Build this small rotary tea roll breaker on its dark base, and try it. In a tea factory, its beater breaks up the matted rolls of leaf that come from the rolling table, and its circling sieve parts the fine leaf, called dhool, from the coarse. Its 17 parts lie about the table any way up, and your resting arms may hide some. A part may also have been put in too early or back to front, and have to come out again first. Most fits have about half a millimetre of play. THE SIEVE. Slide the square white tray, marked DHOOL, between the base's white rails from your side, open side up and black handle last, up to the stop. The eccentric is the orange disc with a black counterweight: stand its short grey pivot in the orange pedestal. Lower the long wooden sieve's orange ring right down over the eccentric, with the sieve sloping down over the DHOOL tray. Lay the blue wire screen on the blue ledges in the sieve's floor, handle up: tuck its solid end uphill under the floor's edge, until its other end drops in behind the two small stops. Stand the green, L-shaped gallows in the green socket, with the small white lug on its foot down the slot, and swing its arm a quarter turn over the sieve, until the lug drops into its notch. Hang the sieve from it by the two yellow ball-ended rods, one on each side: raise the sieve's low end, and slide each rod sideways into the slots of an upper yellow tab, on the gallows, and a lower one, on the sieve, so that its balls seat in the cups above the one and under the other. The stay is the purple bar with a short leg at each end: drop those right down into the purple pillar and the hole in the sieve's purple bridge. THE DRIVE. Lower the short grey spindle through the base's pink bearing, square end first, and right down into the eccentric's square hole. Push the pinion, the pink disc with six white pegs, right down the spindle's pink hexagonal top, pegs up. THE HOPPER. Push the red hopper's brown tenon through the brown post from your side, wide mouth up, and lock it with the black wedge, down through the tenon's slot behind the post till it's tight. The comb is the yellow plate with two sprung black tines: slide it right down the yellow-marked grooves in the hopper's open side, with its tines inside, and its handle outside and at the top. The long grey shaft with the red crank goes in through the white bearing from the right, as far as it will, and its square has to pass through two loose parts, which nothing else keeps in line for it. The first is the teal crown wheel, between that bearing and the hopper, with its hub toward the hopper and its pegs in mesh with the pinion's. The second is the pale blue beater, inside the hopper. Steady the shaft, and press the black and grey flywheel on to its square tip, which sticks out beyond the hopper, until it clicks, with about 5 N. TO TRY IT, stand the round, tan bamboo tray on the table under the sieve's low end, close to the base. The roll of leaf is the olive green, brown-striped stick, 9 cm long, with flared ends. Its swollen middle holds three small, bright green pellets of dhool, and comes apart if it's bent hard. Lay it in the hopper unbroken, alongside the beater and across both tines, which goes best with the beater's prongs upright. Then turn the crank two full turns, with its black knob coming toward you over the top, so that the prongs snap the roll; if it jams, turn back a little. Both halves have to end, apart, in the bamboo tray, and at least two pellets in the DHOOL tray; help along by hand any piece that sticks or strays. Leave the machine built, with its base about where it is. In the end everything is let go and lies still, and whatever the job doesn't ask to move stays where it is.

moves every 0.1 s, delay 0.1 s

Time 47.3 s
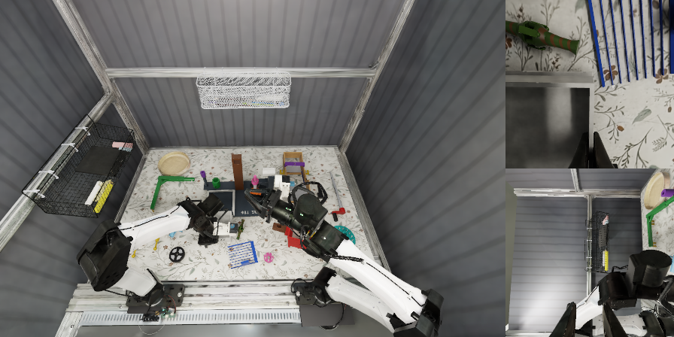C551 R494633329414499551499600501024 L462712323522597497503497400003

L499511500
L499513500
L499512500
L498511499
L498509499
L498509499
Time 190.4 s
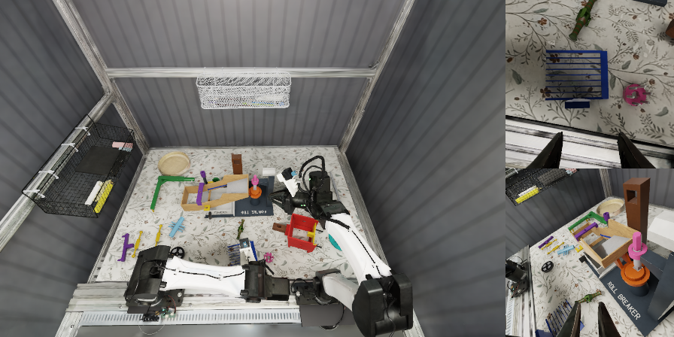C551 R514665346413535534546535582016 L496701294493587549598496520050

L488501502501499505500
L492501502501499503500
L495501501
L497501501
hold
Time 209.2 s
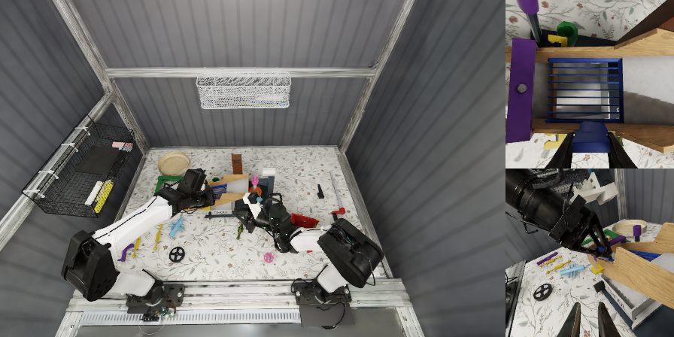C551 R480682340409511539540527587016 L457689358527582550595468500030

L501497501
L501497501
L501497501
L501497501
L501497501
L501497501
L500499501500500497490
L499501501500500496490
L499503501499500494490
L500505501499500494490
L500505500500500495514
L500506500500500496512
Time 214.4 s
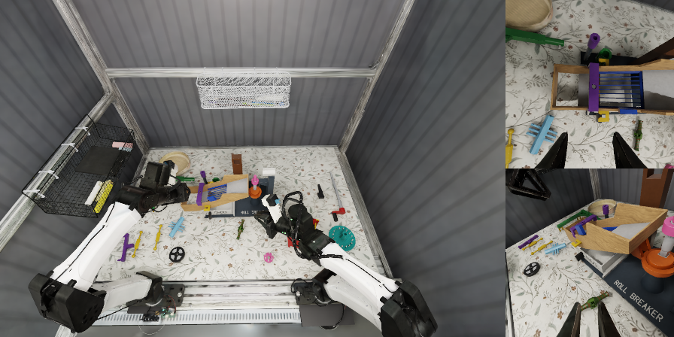C551 R504678335421534551560523577016 L432669353515580557598480503041

R525482496501500494500 L484497508506501512500
R526488495499499493500 L492513518505501511500
R531487496498500493500 L496523527505500512500
R534482498499500493500 L490532530504500511500
R534482496499499493500 L483532530505500509500
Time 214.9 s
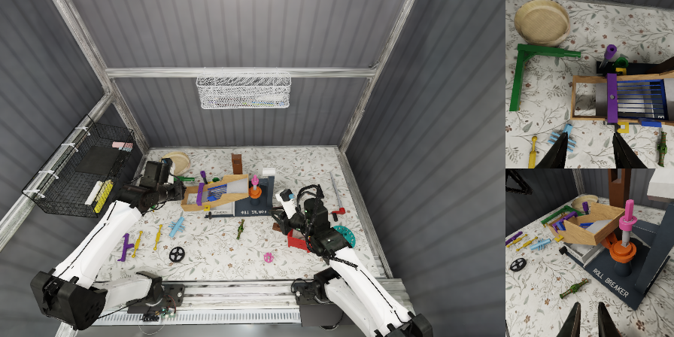C551 R519673337429541557568519571016 L427673359502579561600495503041

R534483496499498492500 L477528529507501507500
R534484497499498492500 L475523527507501506500
R534484498499497491500 L478520524507502505500
R534484499499497491500 L482518521506504504500
R533486501497497491500 L484517518505504504500
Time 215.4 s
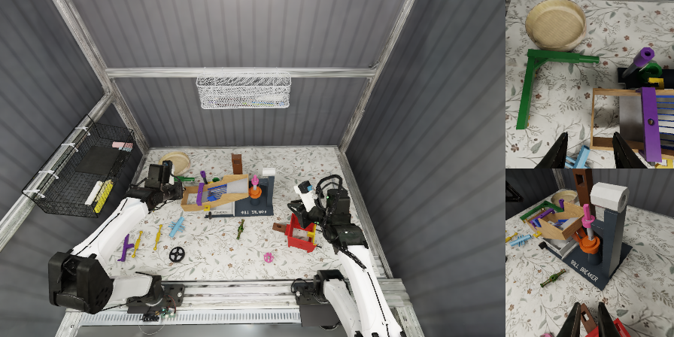C551 R537667341440549563576512564016 L417683367495577564600501506041

R531485502498497491500 L485517516504504503500
R530484504498498491500 L485517514504504503500
R529485509498500489500 L483518513504504503500
R528483513499501488500 L482518513504504503500
R526485515499502488500 L484517513503504503500
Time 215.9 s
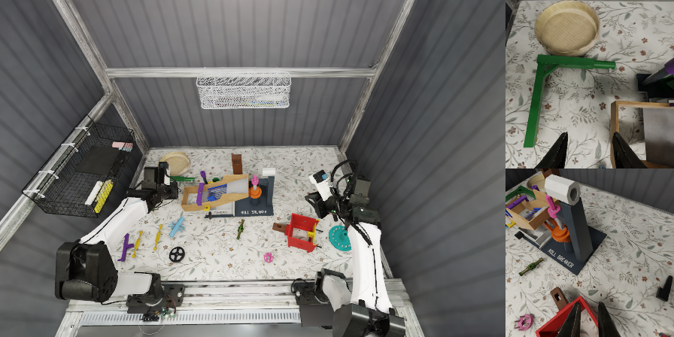C551 R551664346448559562580507560016 L410690371492576565600505507041

R518490508499502491500 L480519514503504503500
R509494501500500494500 L476522514504504503500
R502495496500499496500 L473524513504504503500
R501493497 L473523513504505504500
R500492498 L480516513504505503500
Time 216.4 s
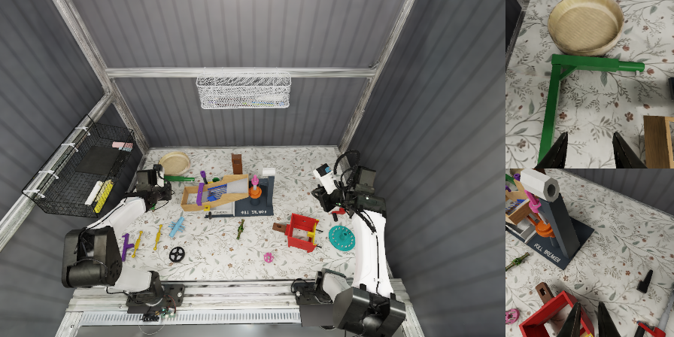C551 R556663349455565561582502558016 L398698375488575565599508509041

R500491499 L484511511505506503500
R499493499 L488509509504505503500
R499496499 L488510507504505502500
R499499499 L489512506503504502500
L488512505502504502500
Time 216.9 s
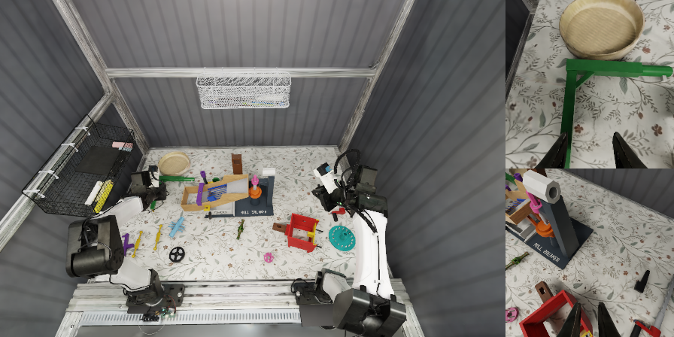C551 R556661349455565562581500558016 L390703379487573568599511508041

L489512504502504502500
L491510503502504502500
L493508503502504502500
L497506502502504501500
L498506501502504501500
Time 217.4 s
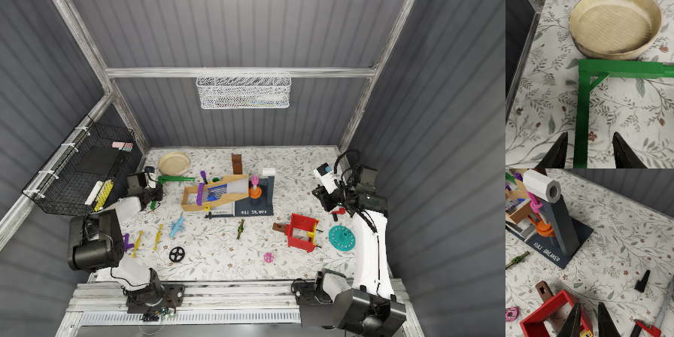C551 R556661349455565561581500558016 L385706381485572568599513508041

L497507500502504501500
L496508500501503501500
L496510500501503501500
L498509500501503501500
L500506500501504500500
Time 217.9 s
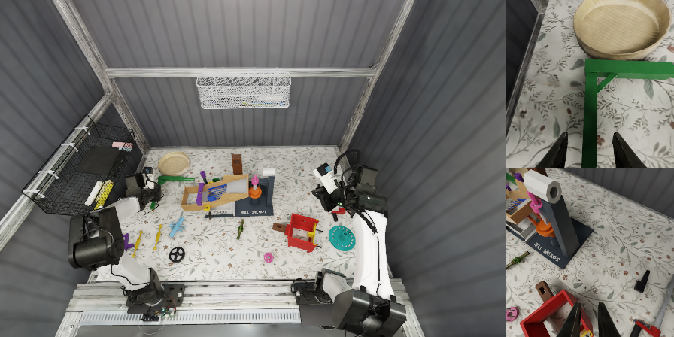C551 R556661349456565562581500558016 L382707381485571569599514508041

L502505499501504500500
L503504499501503500500
L503505499500503500500
L503505499500503500500
L503505498
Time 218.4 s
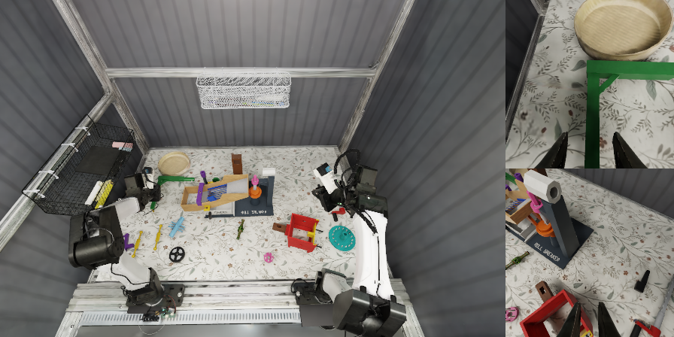C551 R556661349456565562581500558016 L382708382485570570599514507041

L502503498
hold
hold
hold
hold
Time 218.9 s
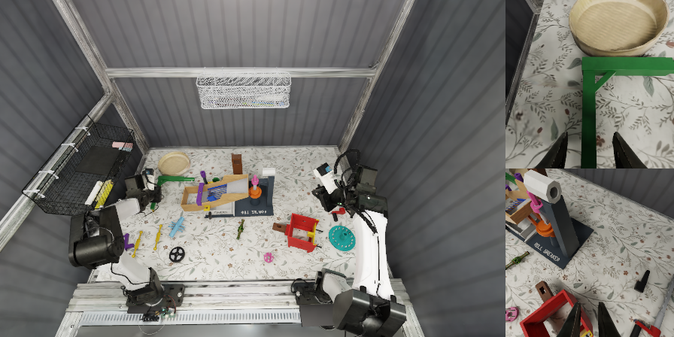C551 R556661349456565562581500558016 L383709381487570570599514505041

hold
L498506507
L497511512
L496512514
L496507517
L495498519504500501500
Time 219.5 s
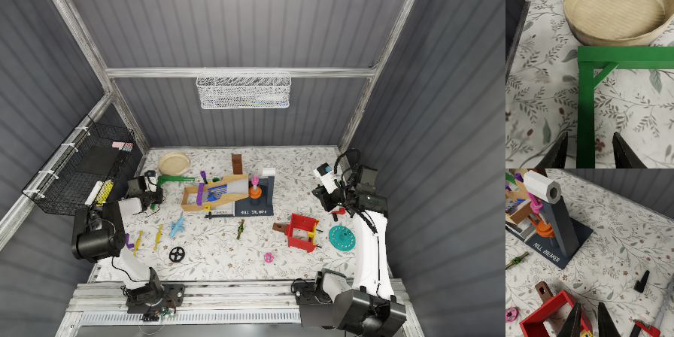C551 R556661349456565562581500558016 L383715382488573567599513504041

L495495519505500502500
L495496516504500501500
L496498515503500501500
L496498515503500501500
L496498515503500501500
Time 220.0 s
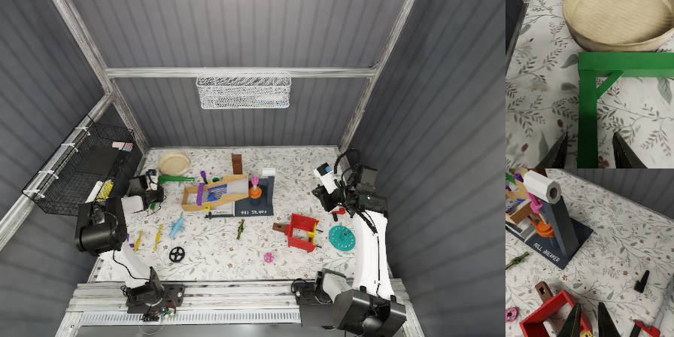C551 R556661349456565562581500558016 L382717386487572569599513504041

L497497513503500501500
L497494511
L498493509
L498493508
L498493508
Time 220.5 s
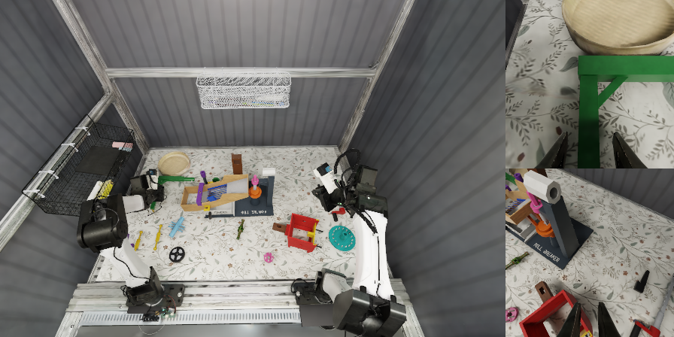C551 R556661349456565562581500558016 L381718387487571569599514504041

L498493507
L499495506
L500498503
hold
hold
